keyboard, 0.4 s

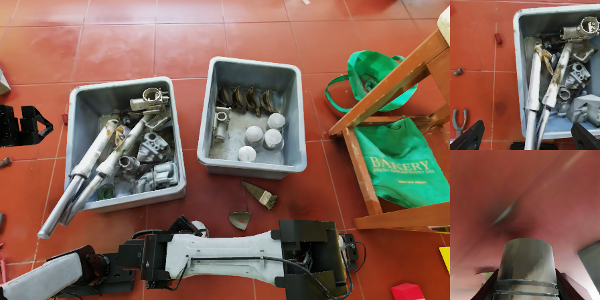R -52 661 26, 15 95 27, -75 -7 66, 55. L -375 409 203, -3 90 43, 99 -2 11, 95. Camera 719, 4 92 38, 100 -5 0

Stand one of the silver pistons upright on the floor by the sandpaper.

R> f12 s1 x40
